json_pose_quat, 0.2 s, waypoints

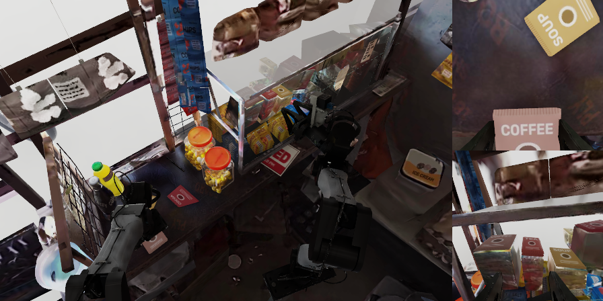R 385 -333 321, 94 32 12, 33 -93 -13, 50. L 267 171 57, 20 5 -98, 32 -95 2, 66. Camera -112 41 970, 53 -18 -83, -34 -94 -1
{"right": {"position": [0.385, -0.333, 0.321], "rotation": [0.171, -0.660, -0.063, -0.729], "gripper": 0.050}, "left": {"position": [0.267, 0.171, 0.057], "rotation": [0.006, -0.981, -0.165, -0.104], "gripper": 0.066}}

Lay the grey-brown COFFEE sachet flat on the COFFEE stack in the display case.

{"right": {"position": [0.339, -0.266, 0.310], "rotation": [0.135, -0.653, -0.193, -0.720], "gripper": 0.048}, "left": {"position": [0.295, 0.124, 0.141], "rotation": [-0.081, -0.944, -0.273, -0.163], "gripper": 0.055}}
